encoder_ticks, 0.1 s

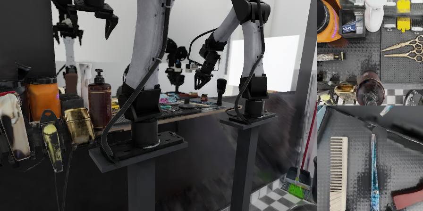R joints -19 99 65 -38 -15 -36, 368 -309 83, 39 16 -91, 34 -94 -2, 30. L joints 9 75 92 -79 5 9, 281 258 301, 48 -2 -88, -3 -100 0, 92. Camera -388 451 220, 81 -55 -22, -56 -83 1
1829,3171,2792,1615,1872,1641,30,2145,2903,3097,1146,2110,2153,92

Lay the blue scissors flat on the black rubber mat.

1827,3181,2782,1636,1872,1640,30,2145,2903,3097,1146,2110,2153,92
